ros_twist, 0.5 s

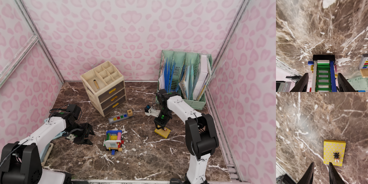R 312 -167 90, -12 18 -98, 82 -54 -20, 30. L 230 216 93, -1 -42 -91, 100 -2 0, 53. Camera -103 -57 912, 63 2 -77, 1 -100 -1

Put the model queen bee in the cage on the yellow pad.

right_twist: {linear: {x: 0.008, y: -0.056, z: -0.003}, angular: {x: -0.05, y: -0.19, z: 0.19}}
right_gripper: {position: 0.030}
left_twist: {linear: {x: -0.001, y: 0.000, z: 0.000}, angular: {x: 0.00, y: 0.00, z: -0.01}}
left_gripper: {position: 0.053}
